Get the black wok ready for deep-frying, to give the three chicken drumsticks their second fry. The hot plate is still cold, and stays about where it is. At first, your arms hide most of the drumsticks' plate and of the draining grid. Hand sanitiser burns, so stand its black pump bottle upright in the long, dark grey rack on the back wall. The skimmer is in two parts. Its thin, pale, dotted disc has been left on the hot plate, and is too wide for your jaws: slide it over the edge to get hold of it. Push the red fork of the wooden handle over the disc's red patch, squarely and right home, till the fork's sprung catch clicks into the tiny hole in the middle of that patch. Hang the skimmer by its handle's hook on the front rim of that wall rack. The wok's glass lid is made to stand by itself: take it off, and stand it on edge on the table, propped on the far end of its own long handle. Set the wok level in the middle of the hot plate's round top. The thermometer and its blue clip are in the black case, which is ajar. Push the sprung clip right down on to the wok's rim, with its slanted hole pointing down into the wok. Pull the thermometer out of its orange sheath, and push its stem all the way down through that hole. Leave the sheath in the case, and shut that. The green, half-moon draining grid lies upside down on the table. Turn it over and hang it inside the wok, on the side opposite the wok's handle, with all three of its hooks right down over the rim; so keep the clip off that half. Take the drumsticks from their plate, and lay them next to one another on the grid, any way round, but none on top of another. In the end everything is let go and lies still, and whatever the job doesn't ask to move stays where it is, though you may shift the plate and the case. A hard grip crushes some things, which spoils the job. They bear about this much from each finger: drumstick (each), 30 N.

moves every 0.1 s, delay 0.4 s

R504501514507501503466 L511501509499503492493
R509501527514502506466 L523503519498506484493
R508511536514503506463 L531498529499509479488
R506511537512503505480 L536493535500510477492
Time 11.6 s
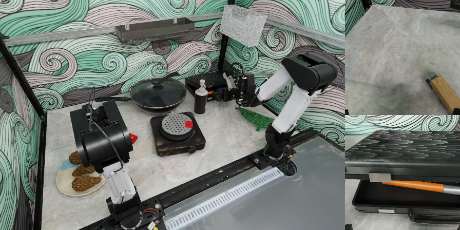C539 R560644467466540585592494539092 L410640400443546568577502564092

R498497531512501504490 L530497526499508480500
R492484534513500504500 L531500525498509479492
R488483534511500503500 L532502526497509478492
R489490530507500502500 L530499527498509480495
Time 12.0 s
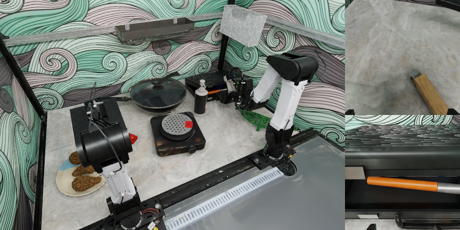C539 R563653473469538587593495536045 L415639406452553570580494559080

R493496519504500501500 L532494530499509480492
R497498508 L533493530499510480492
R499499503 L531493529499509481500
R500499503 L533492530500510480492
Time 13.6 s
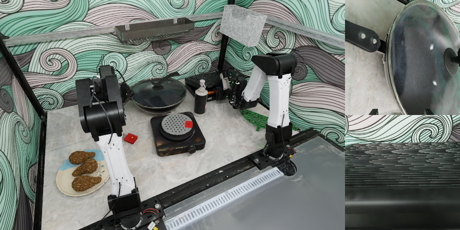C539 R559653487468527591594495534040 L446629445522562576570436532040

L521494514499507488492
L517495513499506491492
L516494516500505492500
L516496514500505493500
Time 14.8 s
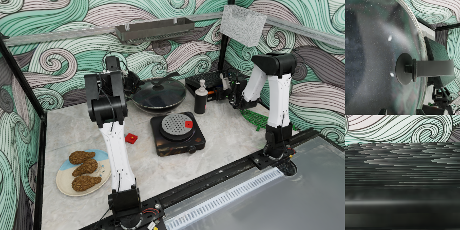C539 R559653487468527591594495534040 L459624461549550571553418522025

L507500502500503498500
L507500502500503498500
L507500503500502498500
L506501502
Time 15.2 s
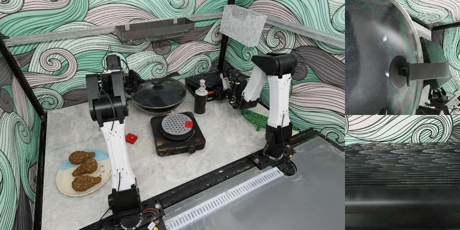C539 R559653487468527591594495534040 L460623463551549571552417521025

L504501501
hold
hold
hold
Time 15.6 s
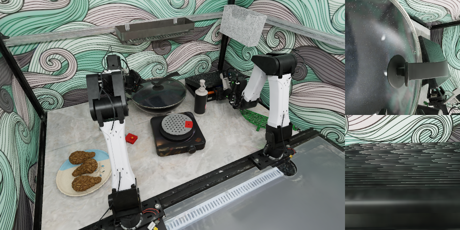C539 R559653487468527591594495534040 L461623463552549570551416520025

hold
R500496501499500499500 L507506511501501500500
R499491502498499499500 L516513522
R499489503 L519516525
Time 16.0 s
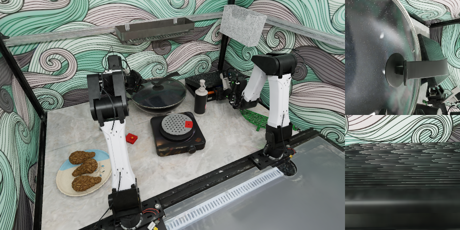C539 R559653487468527591594495534040 L462624463553549569550416520025

R497473507 L521519524
R495461511501500501500 L517516523
R496467509 L507506519503498502500
R494457516505500503500 L505504519503498502500
R492446522509500504500 L506506518503498502500
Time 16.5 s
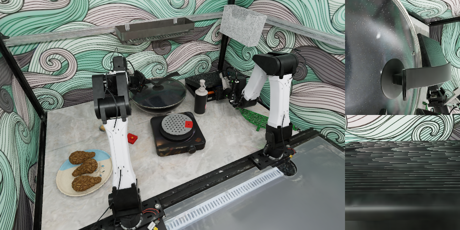C539 R559652488468529590594495535040 L467628468556548568550415519025

R490439525511500505500 L507507518503498502500
R488431530514500506500 L506507512
R487430533514501506500 L502505507
R488435531514501506500 L497500505501498502500
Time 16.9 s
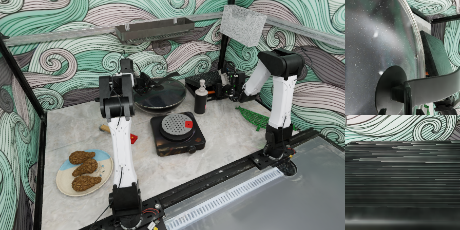C539 R558650490469536588593495536040 L472632474556548567550415519025

R487440534512501506500 L496500504501498502500
R486449535510501505500 L496500504
R487458532509501504500 L497502502
R486467534506501503500 L497502502
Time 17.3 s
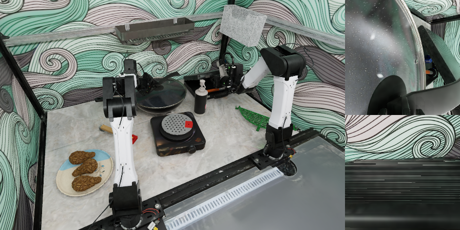C539 R555639498468531589593495535040 L474634476557548567550415518025

R486476533504501502500 L498502502
R486478533503500502500 L499501501
R487479527503500502500
R489482521503500503500
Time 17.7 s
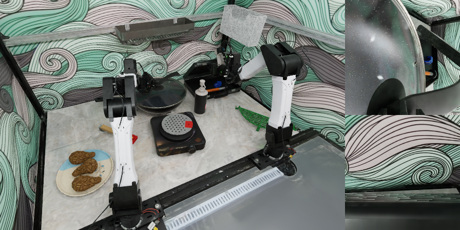C539 R551627510467523592594495535040 L474633477555548568550416518025

R490483518504500503500
R491485515504500503500
R492486513504500502500
R493485511504500502500
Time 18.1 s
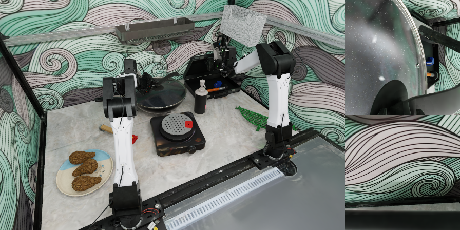C539 R547623519468522592594495534040 L474634477555548568551416519025

R493484510504500503500
R493483510504500503500
R493483510505500503500
R493484509505500503500
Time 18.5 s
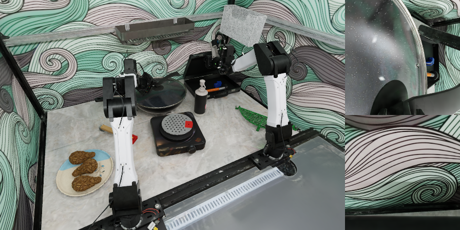C539 R546623523467521592594495534040 L473634477555548568551416519025

R494484506505500503500
R495485504504500503500
R496485503504500502500
R495485503504500502500
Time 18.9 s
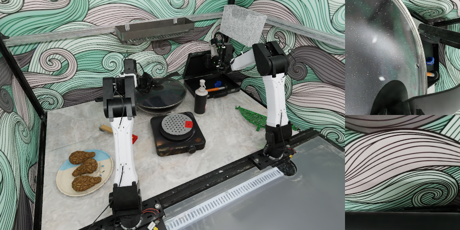C539 R545622526467521592594495534040 L473634477555548568551416519025

R495485503504500503500
R496486502504500503500
R496487501504500502500
R497488501504500502500
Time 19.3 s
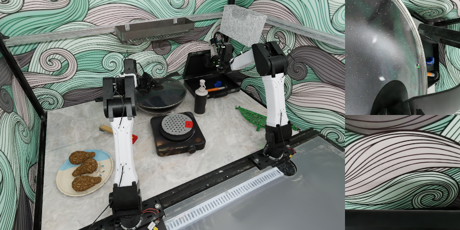C539 R545622526467521592594495534040 L473634477555548568551416519025

R498490500503500502500
R499492500503500502500
R500495500
R500497500
